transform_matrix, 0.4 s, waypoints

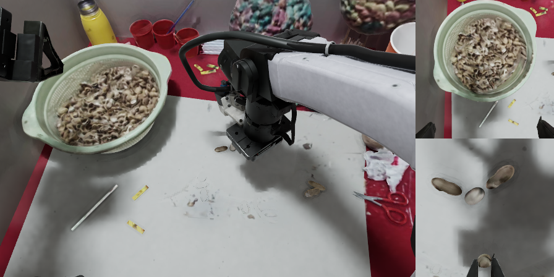R 298 -47 49, -1 -1 -100, 64 -77 0, 11. L 280 271 296, 46 0 -89, -2 -100 -1, 92. Camera 51 5 551, 48 7 -88, 8 -100 -4
right matrix: 0.766 0.642 -0.006 0.298 0.642 -0.766 -0.006 -0.047 -0.009 0.001 -1.000 0.049; gripper: 0.011
left matrix: 0.888 -0.019 0.460 0.280 -0.019 -1.000 -0.004 0.271 0.460 -0.005 -0.888 0.296; gripper: 0.092

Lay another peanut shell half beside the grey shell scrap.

right matrix: 0.696 0.718 -0.016 0.303 0.717 -0.696 -0.018 -0.035 -0.024 0.001 -1.000 0.031; gripper: 0.006
left matrix: 0.887 -0.018 0.461 0.280 -0.019 -1.000 -0.004 0.271 0.461 -0.005 -0.887 0.297
